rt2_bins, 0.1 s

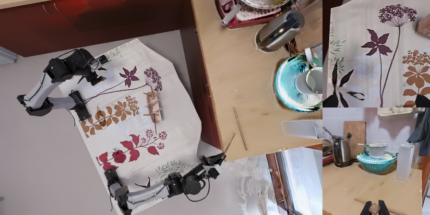R 614 -299 439, 98 18 6, 18 -98 2, 9. L 273 324 307, 45 -1 -89, 0 -100 1, 92. Camera 439 -45 1285, 3 6 -100, 90 -44 0

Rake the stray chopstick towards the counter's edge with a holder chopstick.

0 136 121 127 129 125 125 255 128 128 128 128 128 128 0
